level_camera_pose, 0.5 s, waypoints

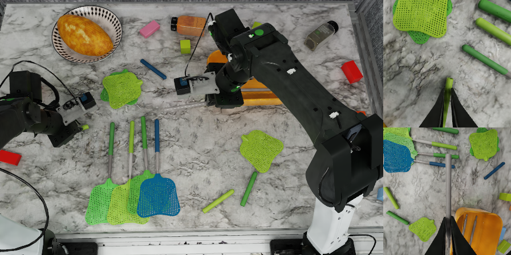R 55 705 340, -34 94 -2, -18 -4 98, 8. L -291 819 315, 31 92 25, 55 4 -84, 11. Camera 850, 2 93 36, 100 -2 0
R514676335466594498482496598008 L427705329531592525555504416011

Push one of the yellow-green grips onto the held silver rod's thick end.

R514676335466594498482496598000 L428708326534592520553498415008
